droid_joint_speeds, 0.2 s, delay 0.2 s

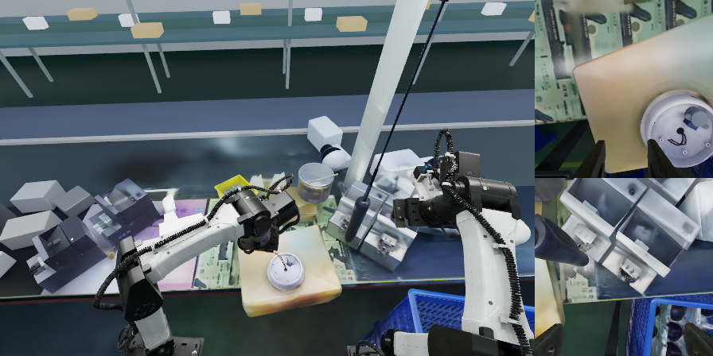R joints -12 77 98 -84 -5 -12, 273 -353 305, 46 -1 -89, 1 -100 1, 94. L joints -54 101 100 -79 -15 -50, 242 46 202, 30 2 -95, -5 -100 -3, 34. Camera -129 -4 849, 70 5 -71, 5 -100 -2

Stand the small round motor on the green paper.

[0.00, 0.00, 0.00, 0.00, 0.00, 0.00, 0.00, 0.02, 0.38, 0.15, -0.04, 0.41, 0.65, 0.65]
